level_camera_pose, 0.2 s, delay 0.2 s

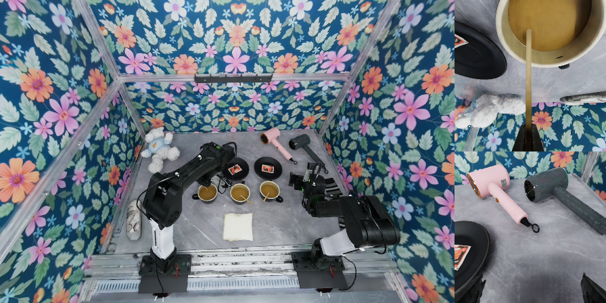R 379 796 503, 8 41 91, 99 3 -10, 96. L -125 727 440, -49 85 19, -26 6 -96, 5. Camera 876, 0 77 64, 100 0 0
R595699376508541591599503490096 L469682360451585519474506404005

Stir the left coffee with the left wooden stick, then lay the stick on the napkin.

L472682359451586518476506403000
